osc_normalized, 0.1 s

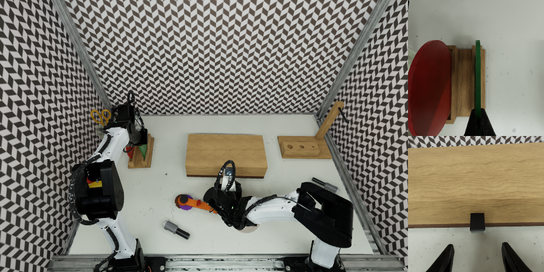R 293 -19 77, 88 -2 -47, -3 -100 -1, 55. L 465 348 138, 49 3 -87, 5 -100 -1, 5. Camera -119 57 879, 63 1 -77, 0 -100 -2

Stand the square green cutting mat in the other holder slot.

[0.038, 0.009, -0.010, 0.003, -0.004, 0.009, -0.17, -0.002, -0.001, 0.000, -0.008, 0.004, 0.000, 0.48]
